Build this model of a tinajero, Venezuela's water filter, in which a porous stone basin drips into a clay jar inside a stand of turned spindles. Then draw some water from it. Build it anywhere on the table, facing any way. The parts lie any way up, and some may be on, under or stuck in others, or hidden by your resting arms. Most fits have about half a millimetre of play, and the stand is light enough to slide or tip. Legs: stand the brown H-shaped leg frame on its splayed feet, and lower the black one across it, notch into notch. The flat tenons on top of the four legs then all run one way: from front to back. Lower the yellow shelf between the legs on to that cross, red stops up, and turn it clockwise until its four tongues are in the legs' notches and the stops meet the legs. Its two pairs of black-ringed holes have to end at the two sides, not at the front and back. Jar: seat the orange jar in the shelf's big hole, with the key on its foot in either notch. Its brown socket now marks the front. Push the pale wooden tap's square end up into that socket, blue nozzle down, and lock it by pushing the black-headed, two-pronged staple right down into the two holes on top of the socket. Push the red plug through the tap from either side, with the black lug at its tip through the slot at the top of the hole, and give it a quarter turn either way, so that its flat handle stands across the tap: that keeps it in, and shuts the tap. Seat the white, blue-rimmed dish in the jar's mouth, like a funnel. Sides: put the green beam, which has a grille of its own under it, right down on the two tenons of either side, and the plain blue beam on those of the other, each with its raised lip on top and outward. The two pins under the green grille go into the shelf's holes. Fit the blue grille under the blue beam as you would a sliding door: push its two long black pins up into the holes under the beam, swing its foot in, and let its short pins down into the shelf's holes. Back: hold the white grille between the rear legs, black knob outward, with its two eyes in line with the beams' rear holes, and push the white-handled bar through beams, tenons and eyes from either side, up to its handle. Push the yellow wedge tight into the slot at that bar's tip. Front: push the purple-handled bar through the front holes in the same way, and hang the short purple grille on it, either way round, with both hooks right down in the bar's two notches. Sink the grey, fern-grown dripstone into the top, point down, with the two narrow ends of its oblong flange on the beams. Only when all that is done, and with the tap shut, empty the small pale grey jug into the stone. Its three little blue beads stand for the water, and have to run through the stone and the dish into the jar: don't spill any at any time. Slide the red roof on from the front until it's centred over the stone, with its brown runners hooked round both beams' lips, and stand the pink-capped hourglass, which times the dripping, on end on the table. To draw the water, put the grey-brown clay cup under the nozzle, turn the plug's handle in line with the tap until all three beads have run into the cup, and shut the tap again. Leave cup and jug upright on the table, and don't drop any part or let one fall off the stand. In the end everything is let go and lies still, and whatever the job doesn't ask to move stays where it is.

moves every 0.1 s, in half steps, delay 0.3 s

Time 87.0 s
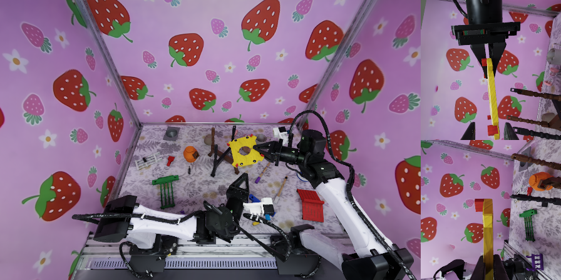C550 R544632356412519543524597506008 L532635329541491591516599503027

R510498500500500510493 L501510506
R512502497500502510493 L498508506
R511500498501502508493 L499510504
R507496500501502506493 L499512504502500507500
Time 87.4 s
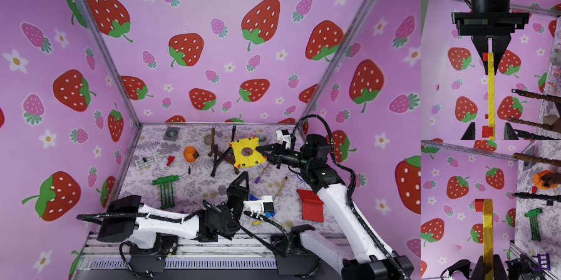C550 R546633354411514543518598505008 L533635330541489590517598505027

R504494505 L499510504
R504494508 L500506503
R504496508 L502504501
R504496508 L502504501
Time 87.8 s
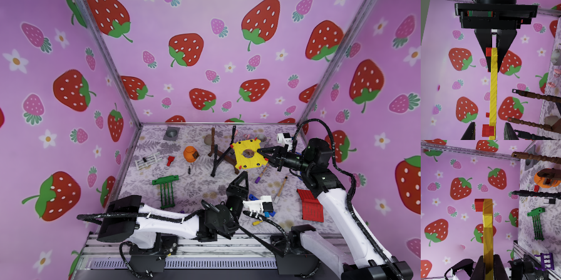C550 R547633353411512544515599504008 L533636330542488590516599506027

R504496508
R502498507
R501498506
R499500504
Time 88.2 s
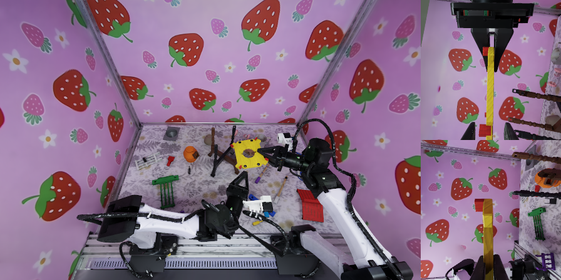C550 R547633353411511545515599504008 L533636330542488590515599506027

R499500504
hold
hold
hold
